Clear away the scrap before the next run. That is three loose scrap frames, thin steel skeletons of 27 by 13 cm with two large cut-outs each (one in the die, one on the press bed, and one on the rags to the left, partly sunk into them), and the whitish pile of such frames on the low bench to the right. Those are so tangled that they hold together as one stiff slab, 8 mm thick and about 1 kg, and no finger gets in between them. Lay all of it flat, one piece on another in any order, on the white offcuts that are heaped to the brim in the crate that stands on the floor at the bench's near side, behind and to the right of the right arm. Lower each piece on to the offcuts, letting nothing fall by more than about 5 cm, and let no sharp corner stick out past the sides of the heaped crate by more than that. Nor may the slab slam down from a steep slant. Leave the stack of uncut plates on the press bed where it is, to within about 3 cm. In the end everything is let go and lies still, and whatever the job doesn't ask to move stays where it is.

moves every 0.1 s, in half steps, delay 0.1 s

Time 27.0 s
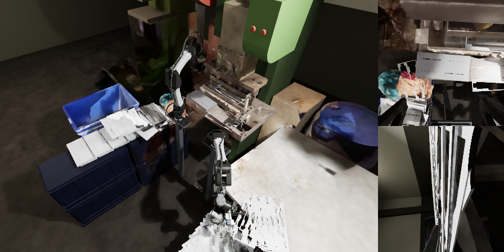C546 R594832377591515461486599506011 L524715613533588533571500430093

R503482497
R505466491
R508450486500498497490
R515436475500496494490
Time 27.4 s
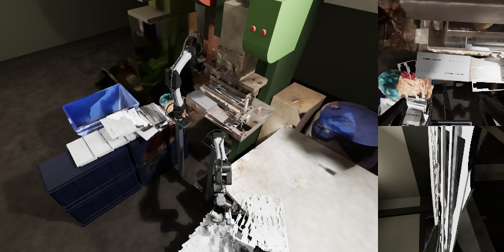C546 R594830378590517461484599506011 L524715613533588533571500430093

R519424468500494492490
R523414464500490489490
R528406458501488487491
R527410457502488486492
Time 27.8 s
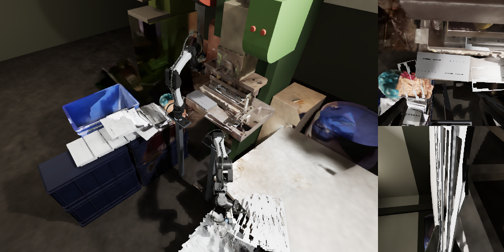C546 R595825377591518463483598504008 L524715613533588533571500430093

R524410457504488484493
R516416460502490483493
R512420464502492483493
R509422467502494483493
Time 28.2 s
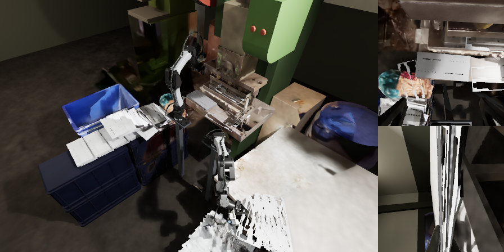C546 R598823375592518466482598504008 L524715613533588533571500430093

R507422469502494483493
R507422469502494483493
R507422469502494483493
R506426470501494484493
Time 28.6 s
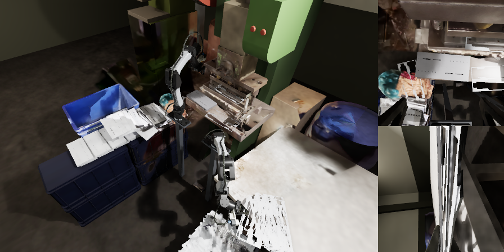C546 R598823375592518467482598505008 L524715613533588533571500430093

R506434473498496484493
R504446479497498489493
R501452482493498490493
R499456483488498492493
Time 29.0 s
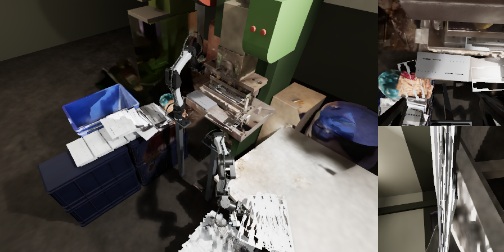C546 R599820373593517468486598512007 L524715613533588533571500430093

R500460486484498493493
R500462486480498495493
R498466487477498498493
R498468487476498499493
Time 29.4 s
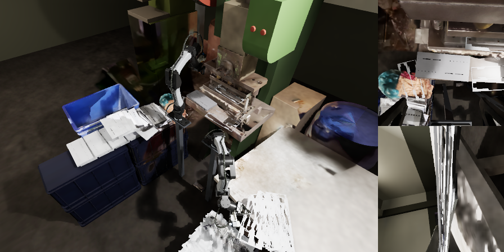C546 R599818373594516469489598517007 L524715613533588533571500430093

R498470487473498499493
R497470486475500501493
R497472486475500501493
R498478487479500502493
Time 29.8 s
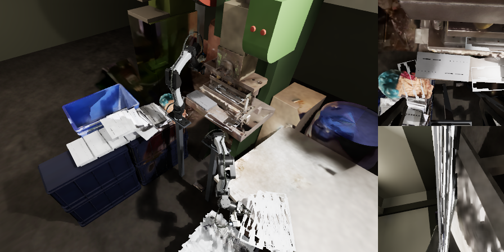C546 R599817373594514470490598515007 L524715613533588533571500430093

R498484490484500502493
R500490492490502502493
R498496493
R498502496
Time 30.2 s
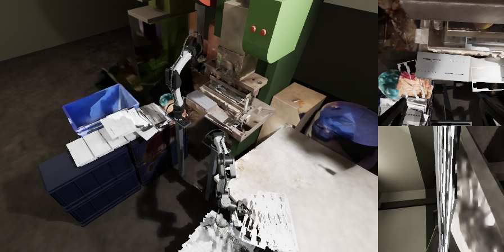C546 R599814372595512470490599506007 L524715613533588533571500430093

R498504496
R498506496
R482500481503510500493
R466494466503518500493
R449486446503526500493
R430480431504536498493
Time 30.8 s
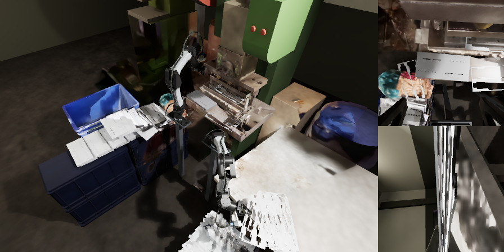C546 R599814371595511470490599506007 L524715613533588533571500430093

R430480429504536498493
R425478422503540497493
R425476419501542499493
R422474419501542496493
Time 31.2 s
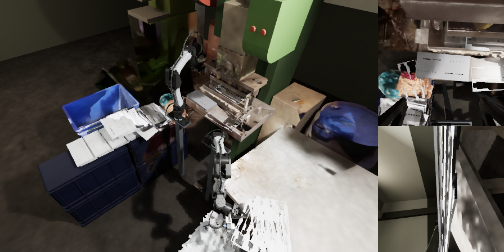C546 R589812363590511458492599508007 L524715613533588533571500430093

R441478437500534497493
R437478433500536497493
R430478429498540496493
R420476422498544496493
